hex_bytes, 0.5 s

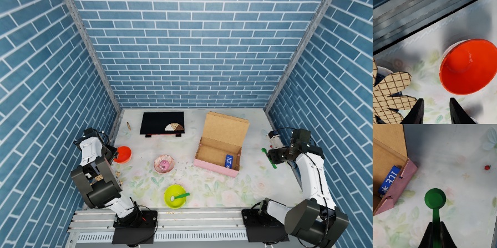R 428 709 389, -13 88 45, 96 1 27, 11. L -384 779 388, 3 99 15, 38 -15 91, 35. Camera 889, 1 77 64, 100 -1 0

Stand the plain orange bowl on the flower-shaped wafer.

800800800800800800FFF84F8628307F27EC7A2A3E
